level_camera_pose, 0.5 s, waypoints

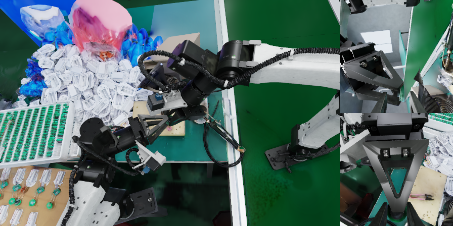R -79 511 247, -65 72 -23, -39 -7 92, 27. L -96 515 241, 91 9 42, -12 99 5, 31. Camera 755, -14 88 46, 99 15 0
R480628312435572477461493592027 L476629310591509542488599505031

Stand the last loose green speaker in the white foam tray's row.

R480627312434572478461492592023 L476629310591509541488599505022
